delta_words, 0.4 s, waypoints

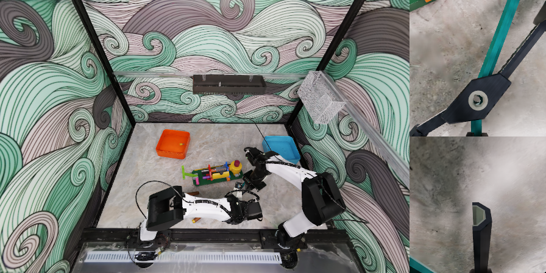R 226 825 346, -22 96 -15, 57 0 -82, 7. L 145 825 269, 15 85 50, 96 -2 -27, 7. Camera 887, 0 76 65, 100 -1 0

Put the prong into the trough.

R near 1 tipaway 0 close 2 L right 2 down 4 tipnear 1 tipright 1 close 3
